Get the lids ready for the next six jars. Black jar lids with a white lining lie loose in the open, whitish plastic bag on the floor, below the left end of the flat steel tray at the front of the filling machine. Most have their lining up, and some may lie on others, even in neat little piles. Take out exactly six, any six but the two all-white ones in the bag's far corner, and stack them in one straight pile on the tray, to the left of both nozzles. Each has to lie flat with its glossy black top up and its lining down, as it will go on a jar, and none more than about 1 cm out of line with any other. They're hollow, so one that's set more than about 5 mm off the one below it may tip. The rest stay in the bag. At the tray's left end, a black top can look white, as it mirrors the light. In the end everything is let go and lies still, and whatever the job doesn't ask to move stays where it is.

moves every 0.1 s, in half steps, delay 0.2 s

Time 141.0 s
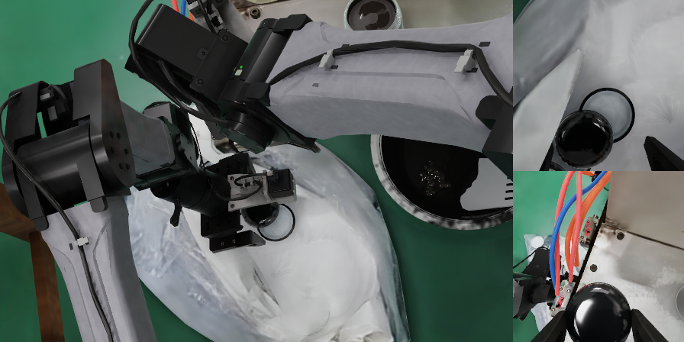C567 R457662330476580555591500541059 L439747315538592497506494400087

R502526486491496500500 L498514523510500502500
R504526486491496500500 L499512522510500502500
R504526486490496498500 L498508523510500502500
R503522488492496499500 L496506524510500502500
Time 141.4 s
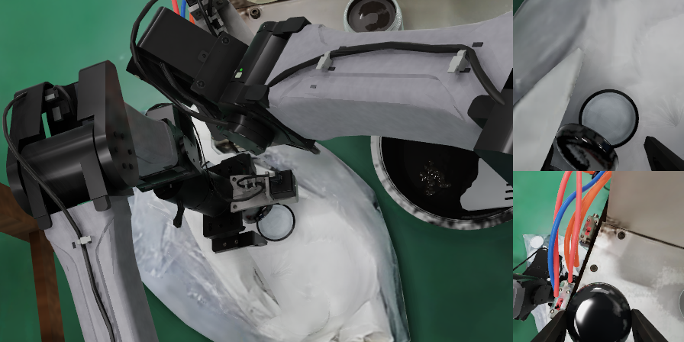C567 R457663330475580555591500541059 L439748315538592497506495400087

R501514492494498499500 L496504524510500502500
R502510495 L496504524510500502500
R502504496 L496504523508500501500
L496502518506500501500
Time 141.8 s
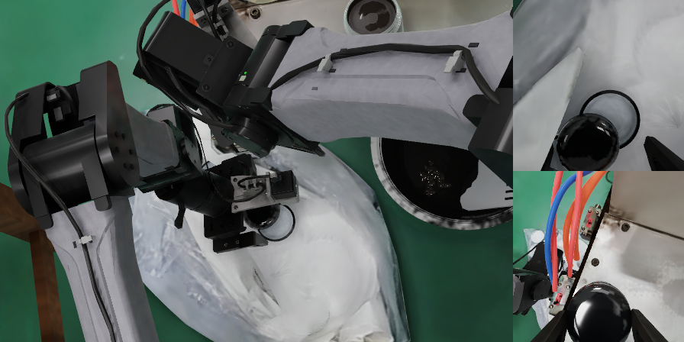C567 R457666329474582552591501542059 L439748315538593499506496400087

L498500514
L499498508
hold
hold
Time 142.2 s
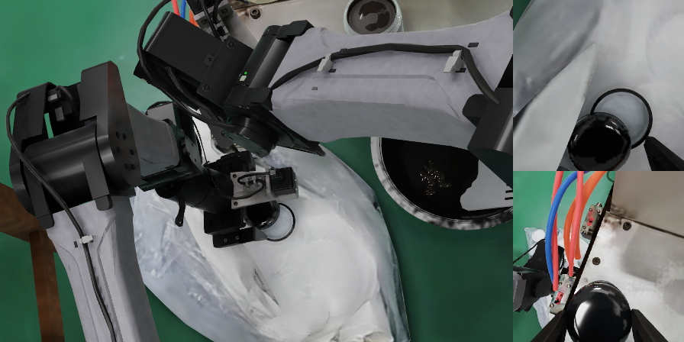C567 R457666329474582552590502543059 L439749317537593501506499400087

hold
hold
R502502501501500498521 L501498498500500500494
R502500501501500498521 L501500498500500500494
R502500501501500498514 L501500498500500500488
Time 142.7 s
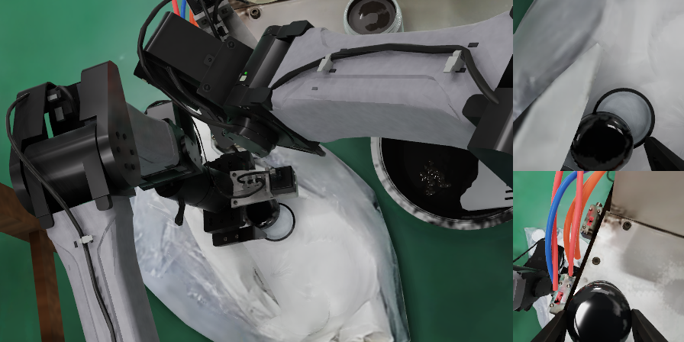C567 R457666329474582552590502543066 L439749318537593501506499400085

L501500498500500500488
L501500498500500500488
L501500498500500500488
L501500498500500500488
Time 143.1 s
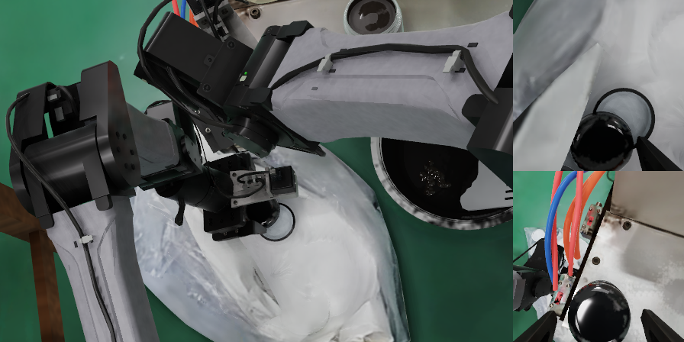C567 R457666329474582552590502543080 L439749318537593501506499400068

L501500498500500500488
L501500498500500500488
L501500498500500500494
L501500498500500500494
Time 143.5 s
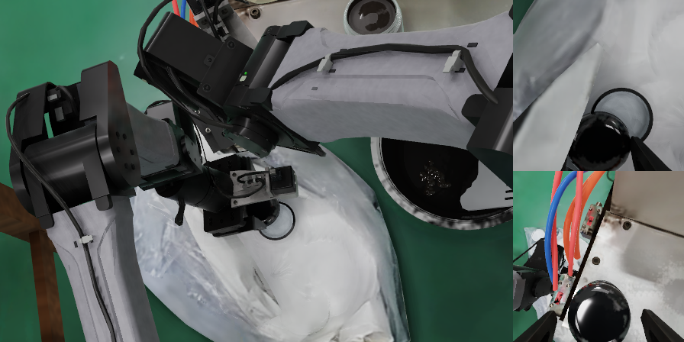C567 R457666329474582551590502543080 L439749318537593501506499400059

R503494497 L501492498500500500494
R504488495 L501484498500500500504
R506468487 L499462497
R509450480 L498440499
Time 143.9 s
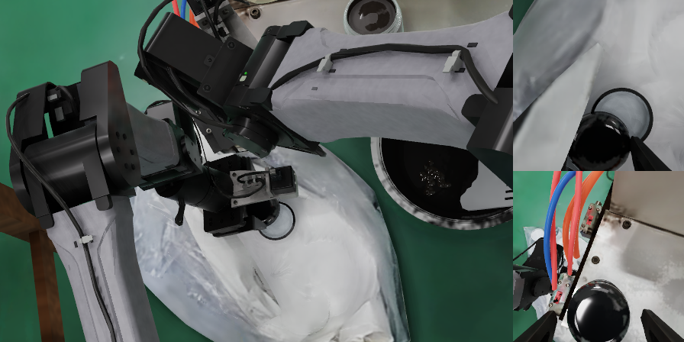C567 R457666328475582551590501543080 L439749318537593502506499400059

R509436467505490498500 L495420496514500498500
R502422452510478498500 L494404499529500493500
R499422429505476504500 L494404489539498491500
R505436412499478506500 L495416487543498488500
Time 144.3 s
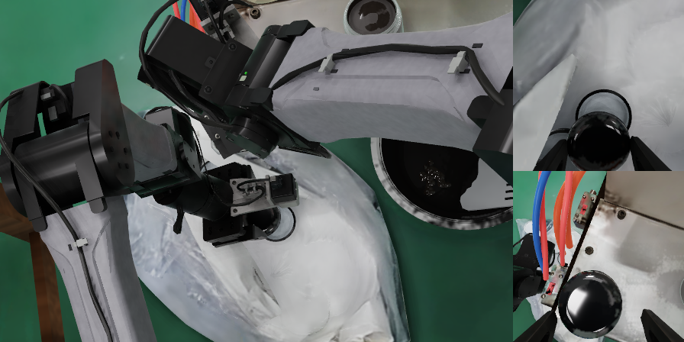C567 R460666326478584549590498544080 L440744312538593500506498400059

R511454402490480507500 L491422487545496488500
R508466425490486508500 L490438508542498490500
R512464431483494514500 L491434509542496490500
R517462433476500520500 L494430504542494490500
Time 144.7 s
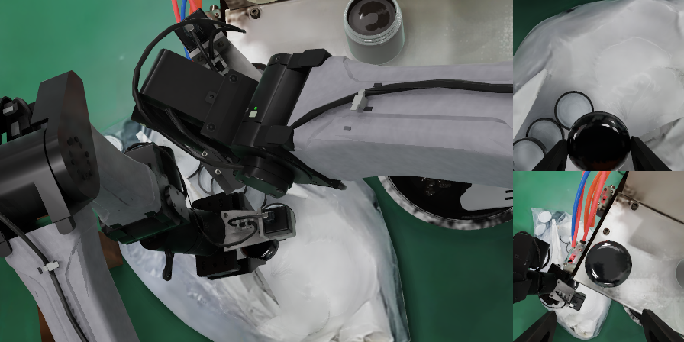C567 R461659315473584547584497553080 L442734301542590510509507401059

R524458423468504523500 L496418485543492488500
R514460434472502523500 L494434495535494490500
R516460439470504522500 L493428506536492488500
R521464444468506523500 L491418509537488486500
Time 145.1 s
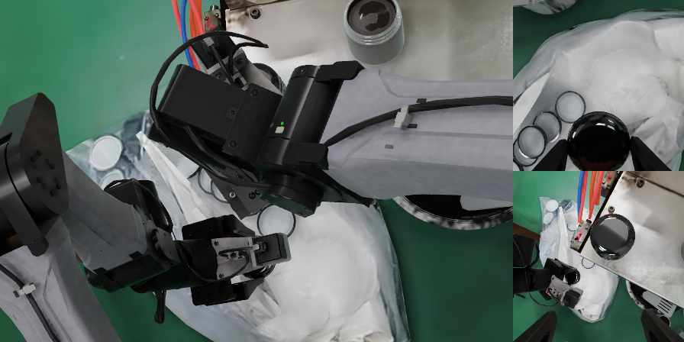C567 R465657307470587540585505553080 L442727293545587522514517402059

R528464443463510523500 L493402497539482482500
R521464454471508520500 L496422500531488485500
R523462464470510522500 L495420520526484486500
R530462468468514523500 L496408538523480484500
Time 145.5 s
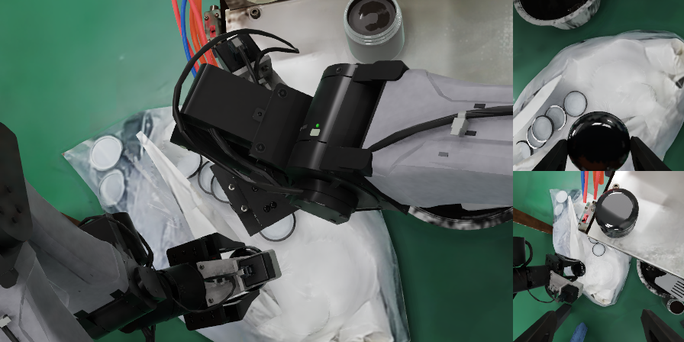C567 R468654301466589530585517549080 L442718288548581534524525406059

R536462468465516524500 L491396544521474483500
R534456469465516524505 L494394543512470479500
R529456469464514526505 L499404541502468477500
R531458470463514523500 L503406541494466473500
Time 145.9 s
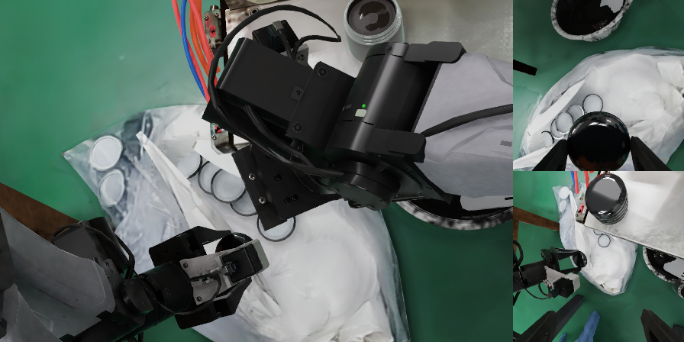C567 R474650298461590521588529538082 L441704293547574547535534412059

R525466469471510520500 L509428528493474477500
R524464471470510522500 L514428528490474478500
R526464472468510523500 L512422532487472481500
R530458476465514524500 L506408545488468483500
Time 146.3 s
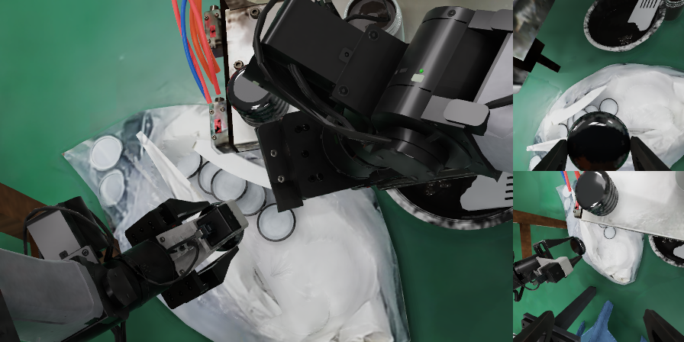C567 R478647297456589514588539527084 L441693298545572553550529418059

R520462476473510521500 L494424541492472490500
R521460472472510523500 L495426535486468492500
R525460474467512525500 L499426526479466493500
R530458478467514525500 L501414531480466495500
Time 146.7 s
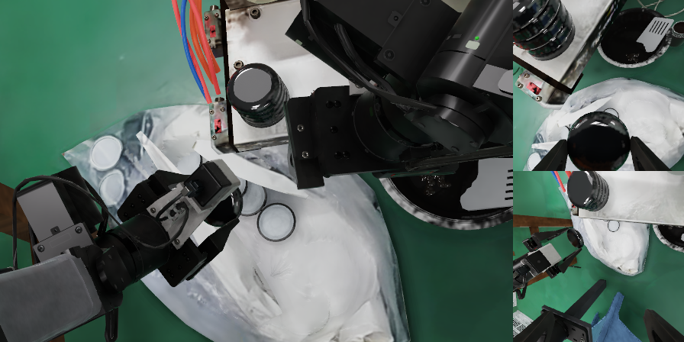C567 R482644298452587508587547516084 L443683303544571555559523423059

R531452481463516527500 L499402532478460499500
R530448476460516530500 L502404521474456499500
R524456476465512528500 L500424509476462500500
R525452474464514530506 L503430503472458503500
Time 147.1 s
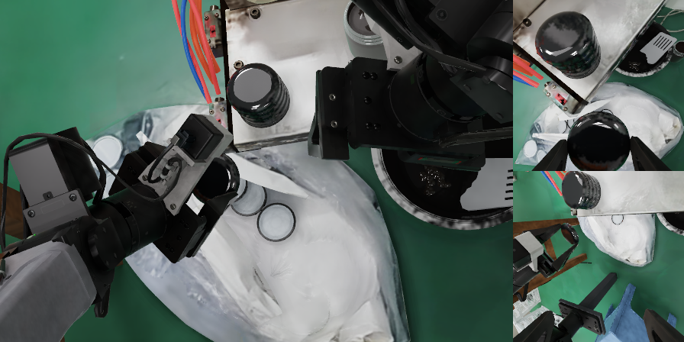C567 R488641299446584503584554501084 L445672307538576553570514430059

R526448472461516533506 L506432501467454505500
R531442479457522537500 L510436507468456508500
R531438481454524538500 L507440514474458508500
R526438477455522541500 L499460513476460509500
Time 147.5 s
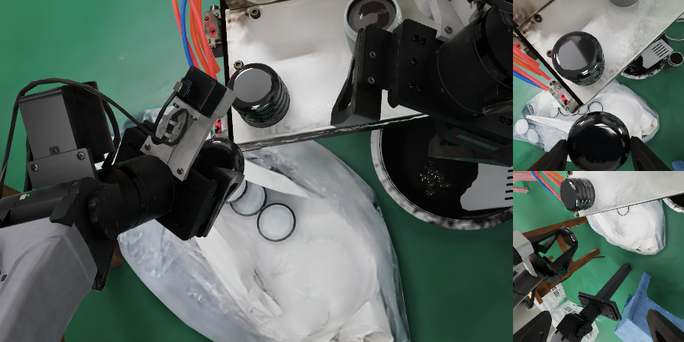C567 R493636301437578498577561482090 L449663308530584545580503440059

R521436477455522541500 L496476514476464509500
R519434478456522544500 L496486518479470508500
R517434477458522545500 L495488522483474508500
R508446473468514536500 L491484520492482507500
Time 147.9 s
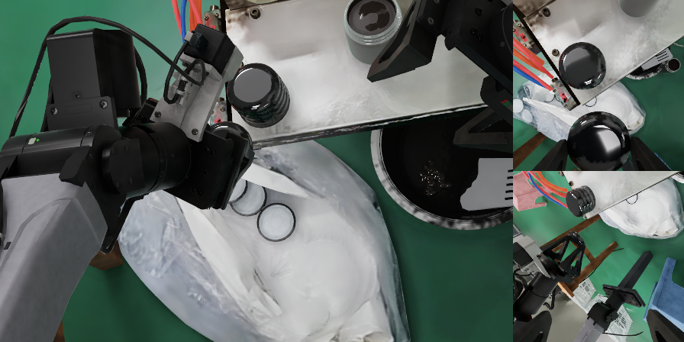C567 R500630304426567497560565455090 L452659309521591536589498454059

R503446473471512535500 L491482520499486506500
R503446475474512534500 L493482521504490506500
R505448480474514534500 L496480524506494505500
R501456478481510529500 L495478526506496505500
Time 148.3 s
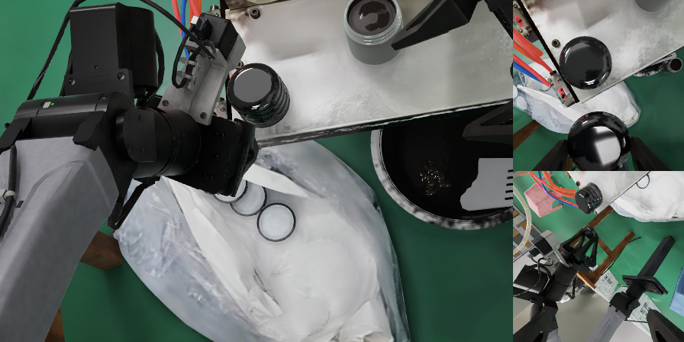C567 R503626305419558498548566442090 L452660310517594531592496460059

R497456477481506527500 L492476527509496504500
R498458479483506528500 L494476528509498504500
R502456481483510528500 L495478526509498504500
R500458480486508527500 L494478528509498504500
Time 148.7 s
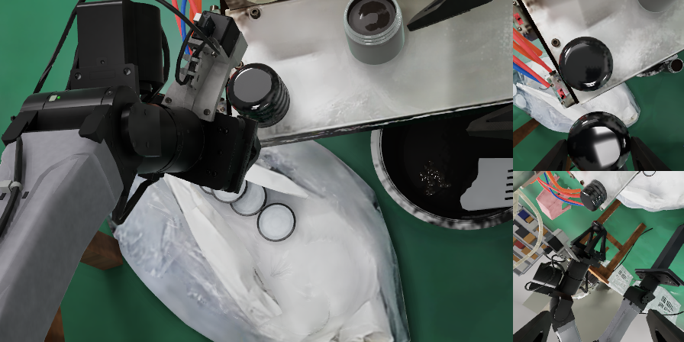C567 R504624305415552501538563433090 L453661311517594530592496461059

R498456479488506526500 L496476529509498504500
R497458483488506526500 L496476529511498505500
R497462483492502523500 L494476528511498505500
R494464484495500520500 L493476525511498505500
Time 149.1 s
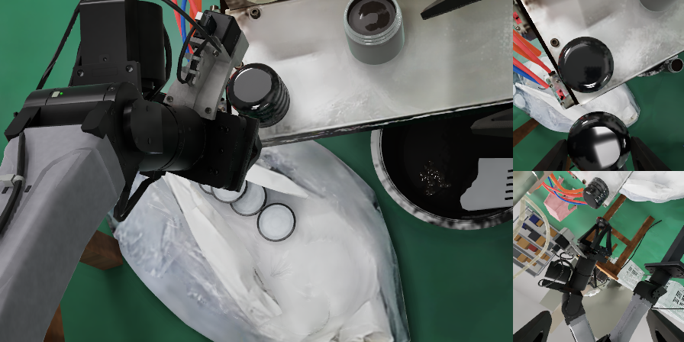C567 R506622305412548503530560426090 L453661311517594529592496462059

R492466483501496518500 L493474525511498505500
R492466483501496518500 L493474525511498505500
R492468483502496516500 L493476525511498505500
R492468483502496516500 L495478522510498502500
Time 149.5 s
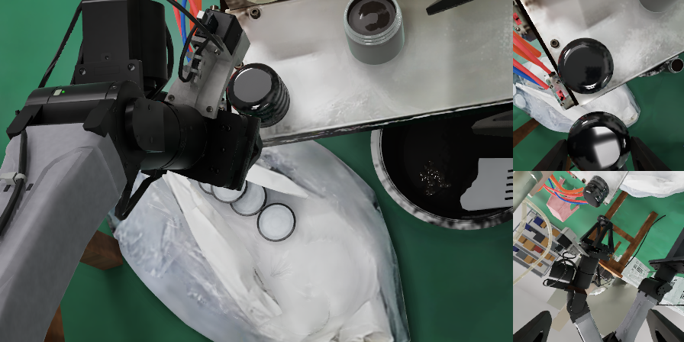C567 R506621305411546504527558423090 L453661311516594529592496462059

R493472486502496514500 L496486514506498501500
R493480490501496512500 L498490510
R495490496501498507500 L499492508
R498496499 L499494506
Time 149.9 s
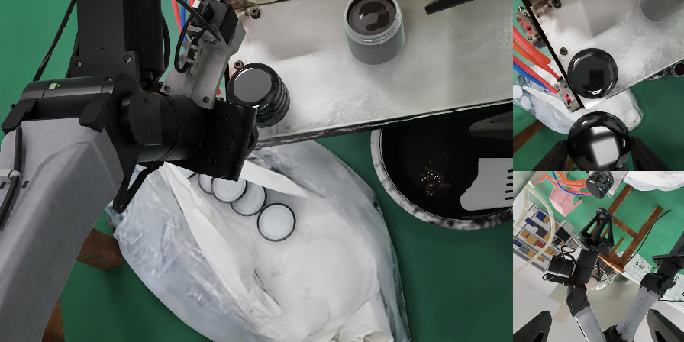C567 R506618303409541503525560424090 L452659314515594532593499462059

L498496504
L498496504
L498496504
L501496503
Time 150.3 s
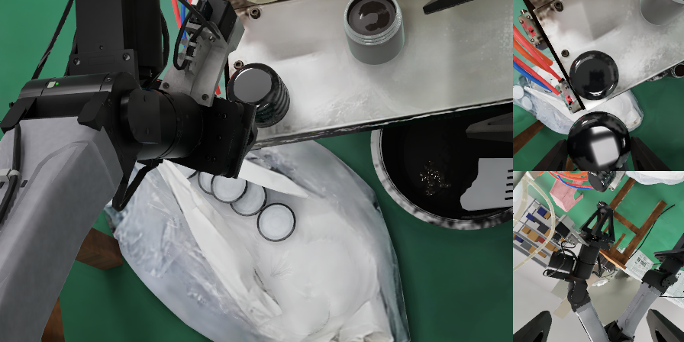C567 R505617303408539502524560424090 L452659314514593533593499462059

L501496503
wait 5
L510496526
L519494550
L518500548
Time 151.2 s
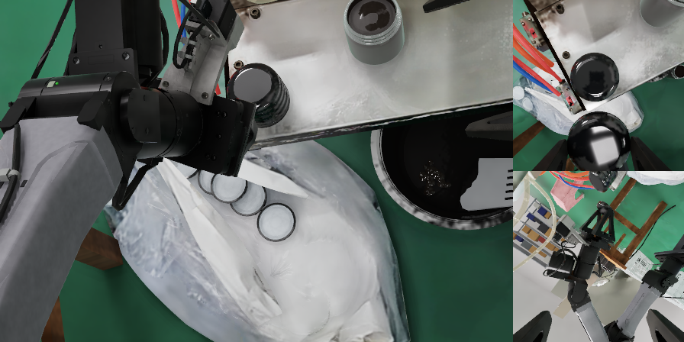C567 R505617303408539503524561424090 L452658315515593534593499463059

L520518538493500501500
L518526528490500502500
L517526534492500503500
L515524529492500503500
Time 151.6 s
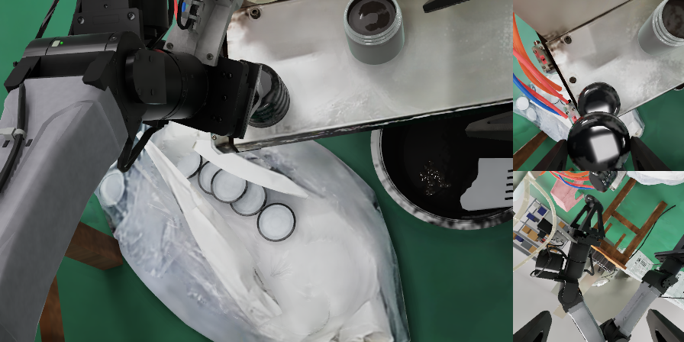C567 R505617303408539503524561424090 L455655325515592537593500462059

L509524515492500503500
L506530505492500503500
L503536497492500503500
L503542497492500503500
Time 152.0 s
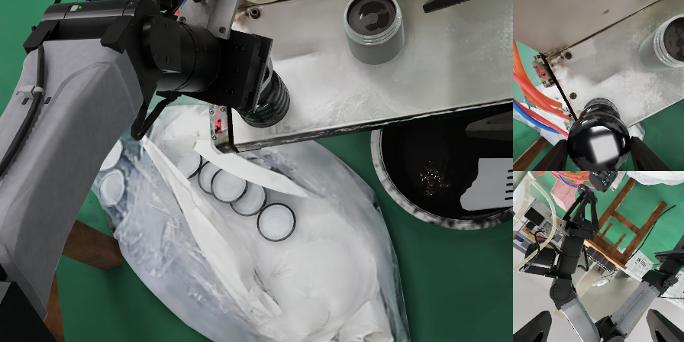C567 R505617303408539503524561424090 L457655329515592537593500462059

L503542497493500501500
L502546495492500503500
L504550491490500502500
L504552486490500502500
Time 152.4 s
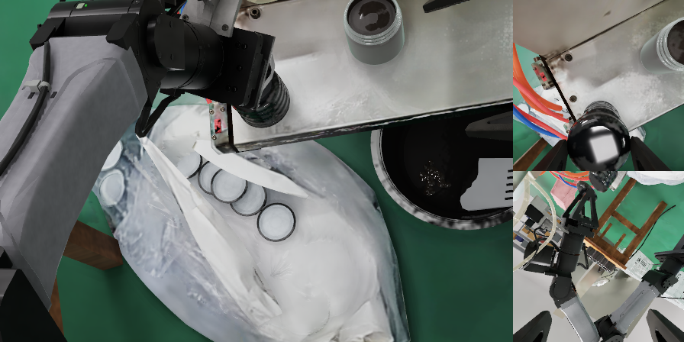C567 R505617303408539503524561424090 L457656331515591538593500463059

L503552484488500501500
L500548480488502503500
L501546478488502503500
L501546478488502503500
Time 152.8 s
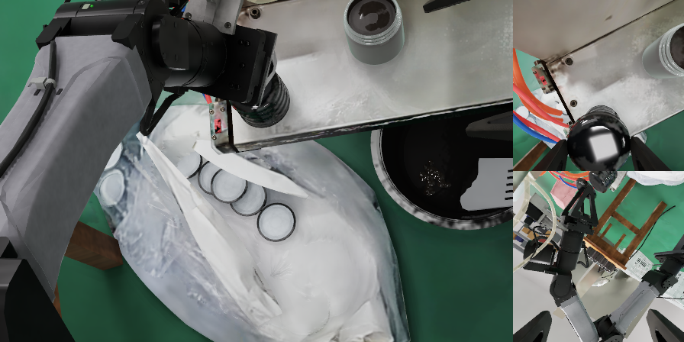C567 R505617303408539503524561424090 L458657332515591539593500463059

L501544478488502503500
L501544478488502503500
L500540480488502503500
L499524487493500501500
L499508493
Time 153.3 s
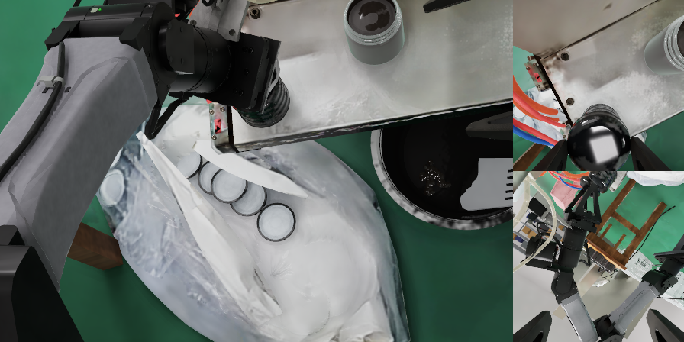C567 R505617303408540503524561424090 L458662330515593535593499463059

hold
hold
L499496502
L499496502
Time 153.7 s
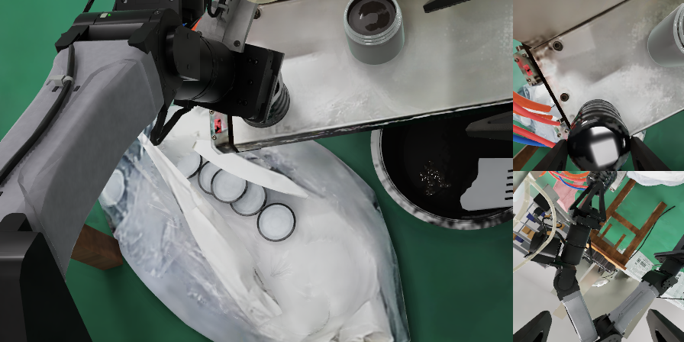C567 R505617303408540503524561424090 L458664329514593533593499463059

L500496500
L500496500
L500496500
hold
L500496500
hold
L500496500500500500521
L500496500500500500521
L500496500502500501514
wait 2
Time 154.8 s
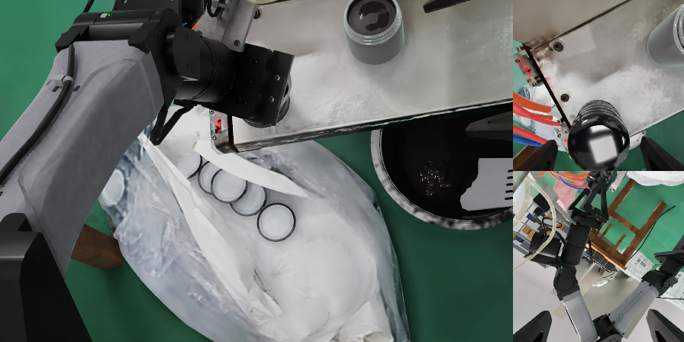C567 R505617303408540503524561424090 L458664329514593533593499463080

hold
L500490500
L499486497
L496472489
L493460481
L482452468496498494500
L469448457491496487500
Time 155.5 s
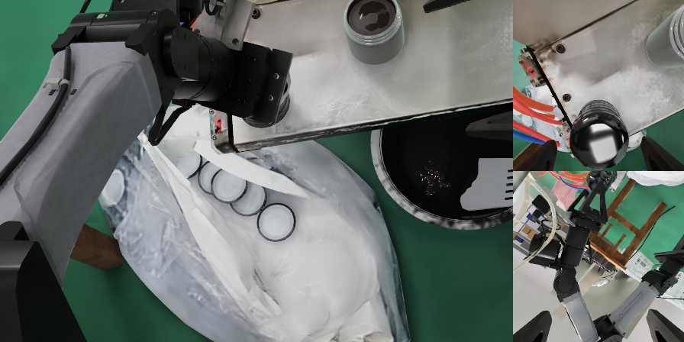C567 R505617303408540503524561424090 L457662329514593535593500463080

L452464445488496483500
L440478444489496482500
L444488444489498480500
L473500453490504484500
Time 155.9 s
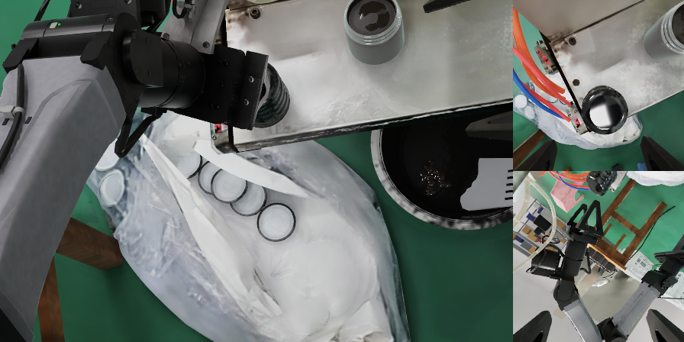C567 R505617303408540503524561424090 L452654324515592536594497467080

L504498453491510491500
L524492456495512498500
L527486455497512501500
L524486461498510504500
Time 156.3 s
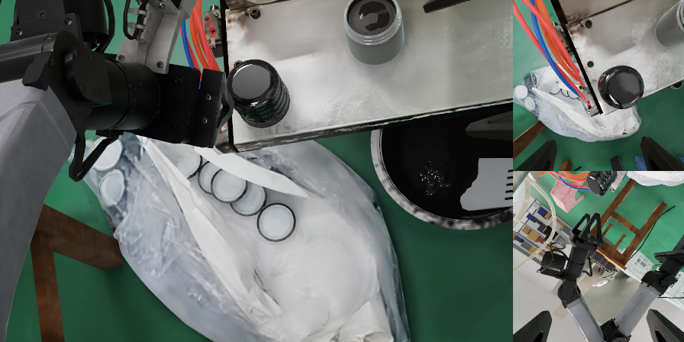C567 R505617303408540503524561424090 L445653319518592534595493469080

L517492466496508505500
L510498469493506506500
L505500469493504506500
L505500469495504506500
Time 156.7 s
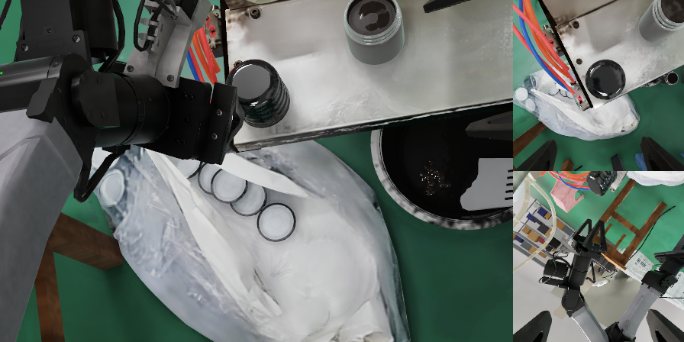C567 R505617303408540503524561424090 L449650316518592536594496465080

L506498468494504508500
L504498471495504506500
L501502478494502504500
L497506481492500503500
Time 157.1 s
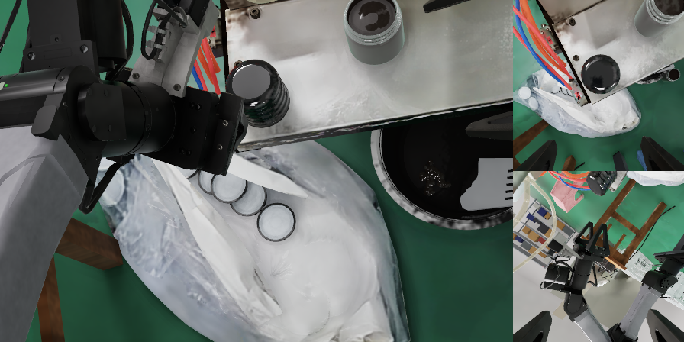C567 R505617303408540503524561424090 L450649313516592537593499463080

L498508484493500501500
L500508485493500501500
L500508485493500501500
L501506487493500501500
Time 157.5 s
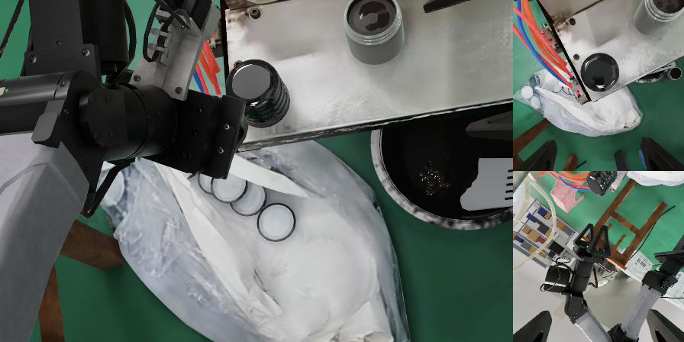C567 R505617303408540503524561424090 L450648312514592537593500463080

L500504491
L500502496
hold
hold
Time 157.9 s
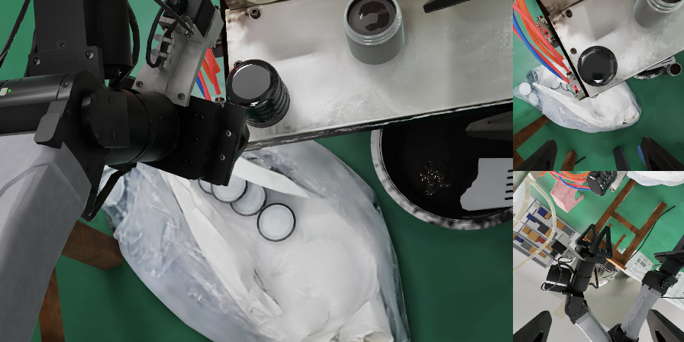C567 R505617303408540503524561424090 L450649311514593534593500463080

hold
hold
hold
hold
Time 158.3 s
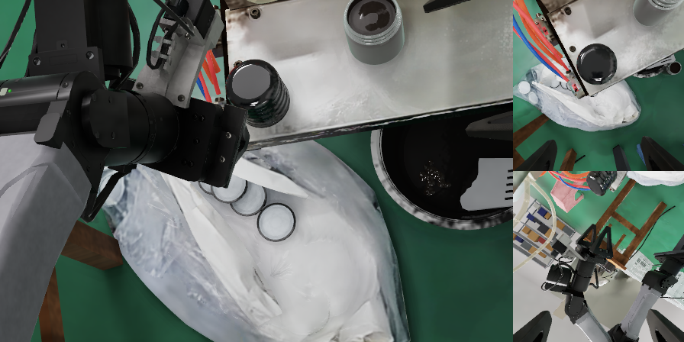C567 R505617303408540503524561424090 L450649310514593533593500463080

hold
hold
hold
hold
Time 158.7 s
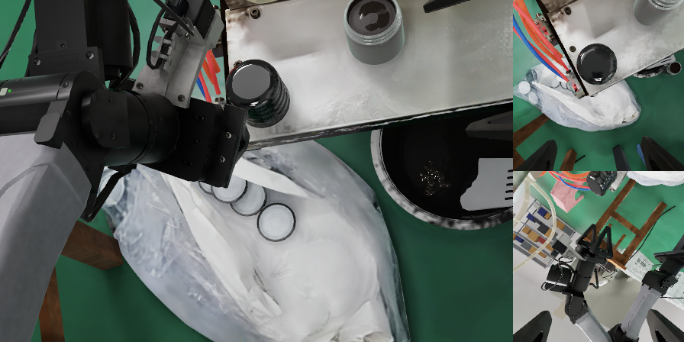C567 R505617303408540503524561424090 L450649310514593533593500463080

hold
hold
hold
hold
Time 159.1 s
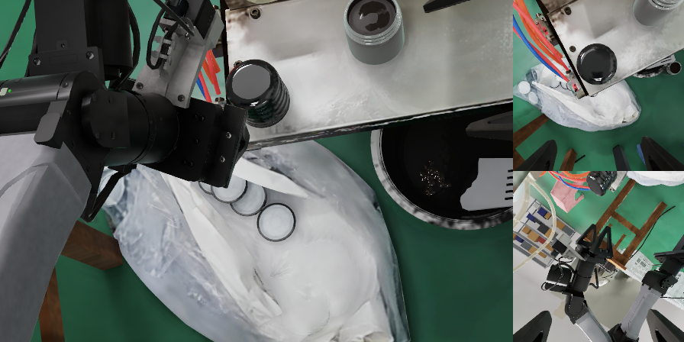C567 R505617303408540503524561424090 L450649310514593533593500463080

hold
hold
hold
